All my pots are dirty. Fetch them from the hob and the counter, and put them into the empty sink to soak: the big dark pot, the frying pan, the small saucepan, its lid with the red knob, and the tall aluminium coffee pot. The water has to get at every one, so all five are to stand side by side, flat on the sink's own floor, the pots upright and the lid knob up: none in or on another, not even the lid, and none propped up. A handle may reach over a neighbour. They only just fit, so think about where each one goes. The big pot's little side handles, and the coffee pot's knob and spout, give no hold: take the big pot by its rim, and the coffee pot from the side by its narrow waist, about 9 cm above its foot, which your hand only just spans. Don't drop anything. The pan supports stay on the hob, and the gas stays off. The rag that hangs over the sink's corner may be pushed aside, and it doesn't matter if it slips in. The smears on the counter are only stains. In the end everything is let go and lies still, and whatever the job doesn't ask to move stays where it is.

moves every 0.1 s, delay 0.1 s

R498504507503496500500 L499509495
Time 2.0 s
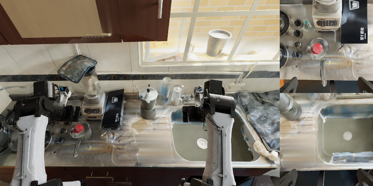C545 R555641348501589545600500497095 L411638351498587550600503500095

R495508514507492500500 L497518489499499500500
R490517528513484501500 L495536477499498499495
R485520539520476502500 L491546470500497499495
R480521550528470505500 L491553467501497499478
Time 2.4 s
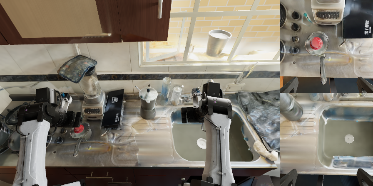C545 R554649353495587549600502506095 L409650343498590544600501503091

R476519559533465506500 L493552471503498500480
R472517562537463509500 L495545479504499500484
R470514563539462511500 L495538484505500500494
R469516560538463514500 L496526492505500500500
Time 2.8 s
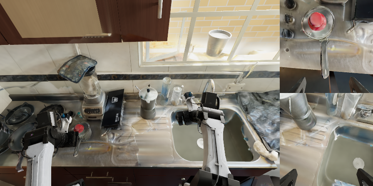C545 R549662368471571564593506536095 L407669331496591542600501508066

R468516556537463516500 L497519495505501500500
R466515549536464518500 L499508501504502500500
R466513543536464519500 L500501503504502500500
R468511534532466519500 L501497504503502500500
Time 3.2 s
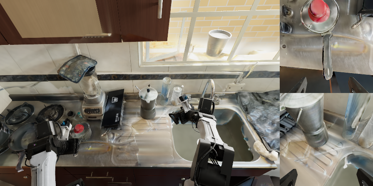C545 R541675384440546565577510563095 L406674329495590543600501508066

R470509527529468519500 L501498503503501499500
R475503518524473516500 L502498502
R479496513521477513500 L502499501
R483488508517482510500 L502499501
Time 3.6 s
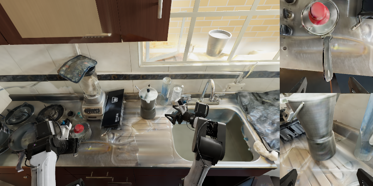C545 R536685392420523556559508581095 L406673330496589545600501507066

R486487505513485508500
R489489501508489506500
R491492499505492504500
R493494497503494503500
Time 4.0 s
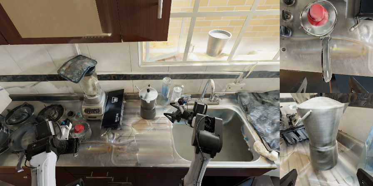C545 R534683394415513550551502586095 L407673330497589546600500507066

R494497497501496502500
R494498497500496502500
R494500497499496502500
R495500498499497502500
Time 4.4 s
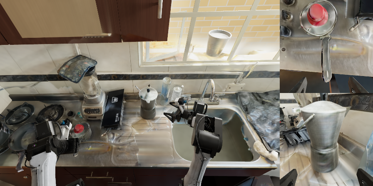C545 R533682394413512549549501587095 L407673330497589546600500507066

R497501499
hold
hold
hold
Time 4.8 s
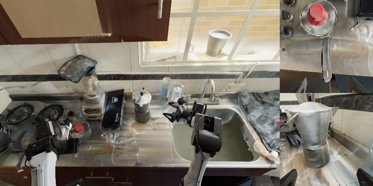C545 R532682393412511547547502588095 L407673330497589546600500507066

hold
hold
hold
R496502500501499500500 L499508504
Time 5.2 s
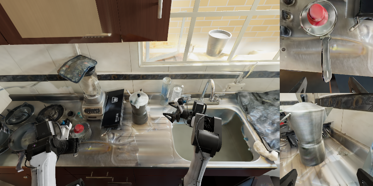C545 R532682393412511547547502588095 L407673330497589546600500507066

R492504499501498501500 L499517509
R482507498502495503500 L498529516
R476509496502493505500 L497535522500498501500
R469512494502491506500 L496533525
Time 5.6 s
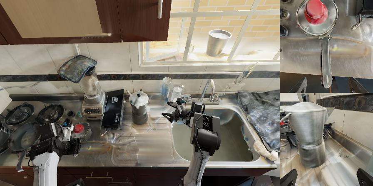C545 R528683394410508543544501590095 L407682332498590545600499506066

R467511494502490506500 L494528525502497502500
R469506495503490505500 L493519523504497502500
R472502496504491505500 L494514521505498503500
R471499499504493504500 L495512518504498502500
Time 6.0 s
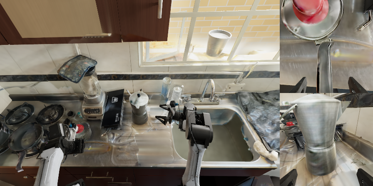C545 R517689392405502532532504595095 L406691337498590543600499507066

R468497502504494504500 L496512515503499502500
R466494505504497503500 L497507511
R466493508504499502500 L498503508
R472494510502502501500 L499500506
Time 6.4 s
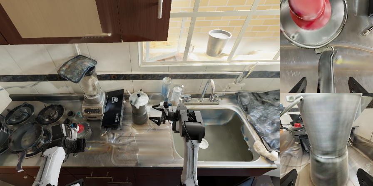C545 R505689392402499522522503597095 L406694340497589545600500507066

R478495514501505501500 L499500504
R484498514500506501500 L500501502
R486500514499506501500
R492503512498506501500
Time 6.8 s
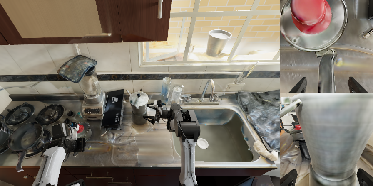C545 R497687393402498521521499598095 L405694341496589546600500507066

R497503510497506500500
R501503508497506500500
R502503508498505500500
R502501507499505500500
